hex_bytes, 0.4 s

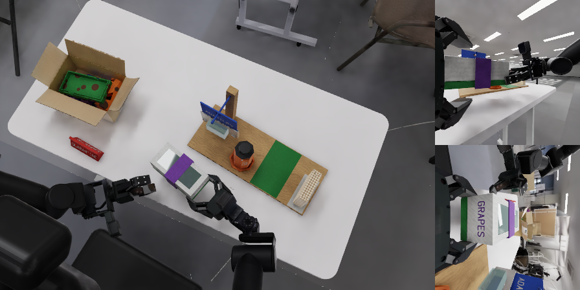R -63 1261 271, -75 27 61, 63 0 78, 81. L -189 1236 278, 96 0 28, 1 100 -2, 96. Camera 1340, 0 95 31, 100 0 0

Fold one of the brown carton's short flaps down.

7C66F55ED7127FE8409E16E47AA7DD8366A56DA17B
